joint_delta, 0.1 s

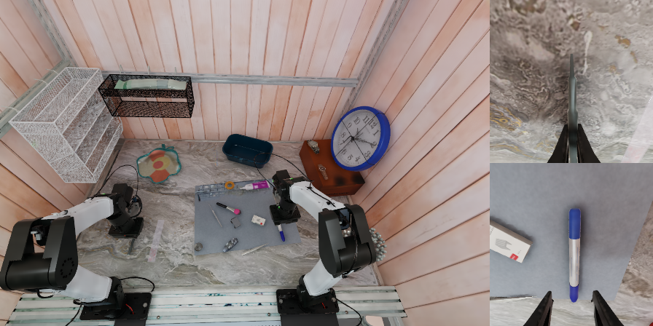R joints 12 93 58 -56 0 4, 260 -247 54, -2 0 -100, 15 -99 0, 41. L joints 4 88 44 -46 0 4, 227 318 18, -1 0 -100, -2 -100 0, 8. Camera -105 -59 853, 64 -5 -77, -3 -100 4

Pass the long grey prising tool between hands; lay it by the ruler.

R500500500500500500501 L500500500500500500494
